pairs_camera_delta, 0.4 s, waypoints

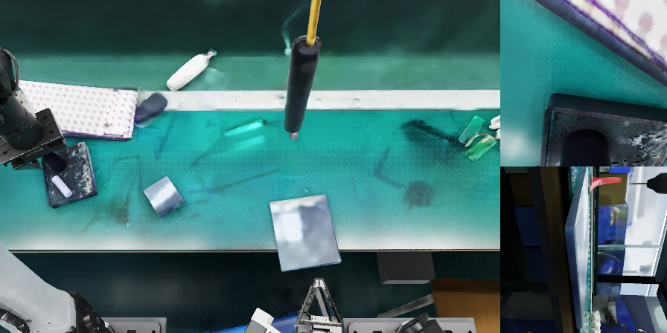R 110 205 683, 9 -88 46, 0 -46 -89, 58. L -363 -16 747, 1 40 91, 87 -45 19, 48. Camera 720, -1 -40 -92

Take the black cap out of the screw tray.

R: position x=+0 y=+0 z=+0 rotation rx=+0.1 ry=+0.1 rz=+0.0 grip=-1 | L: position x=+1 y=+3 z=+2 rotation rx=-0.3 ry=+0.5 rz=+0.3 grip=-5
